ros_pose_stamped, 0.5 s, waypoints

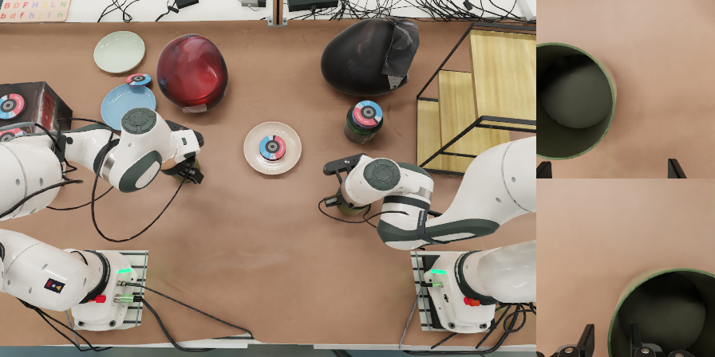R 218 -186 73, 12 4 -99, 28 -96 0, 32. L 286 297 116, 2 -1 -100, -40 -92 0, 88. Camera -37 23 1038, 32 1 -95, 0 -100 -2
right_pose: {position: {x: 0.2179, y: -0.1862, z: 0.0729}, orientation: {x: -0.988, y: -0.141, z: -0.061, w: 0.009}}
right_gripper: {position: 0.0318}
left_pose: {position: {x: 0.2862, y: 0.2971, z: 0.1156}, orientation: {x: 0.979, y: -0.203, z: 0.009, w: 0.001}}
left_gripper: {position: 0.0882}

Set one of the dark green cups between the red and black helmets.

right_pose: {position: {x: 0.2213, y: -0.1842, z: 0.0742}, orientation: {x: -0.988, y: -0.141, z: -0.061, w: 0.008}}
right_gripper: {position: 0.0310}
left_pose: {position: {x: 0.2860, y: 0.2969, z: 0.1156}, orientation: {x: 0.979, y: -0.203, z: 0.009, w: 0.001}}
